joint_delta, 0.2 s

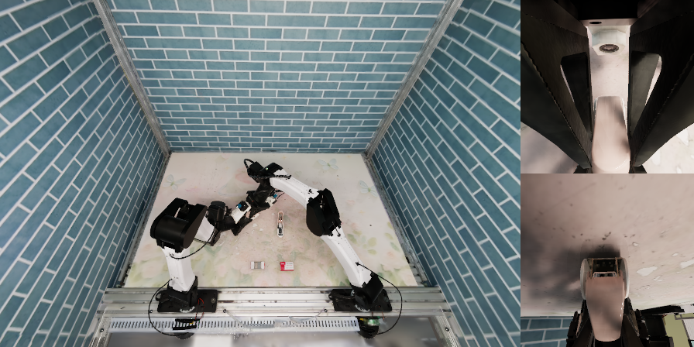R joints 40 149 136 -74 -33 99, 328 97 49, -32 45 -83, -84 -54 3, 22. L joints -17 109 26 47 35 22, 322 105 13, 46 -74 -48, -84 -54 1, 26. Camera -133 65 884, 63 -1 -77, -1 -100 1

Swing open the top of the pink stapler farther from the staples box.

R490503512488490483497 L498499501490497504490
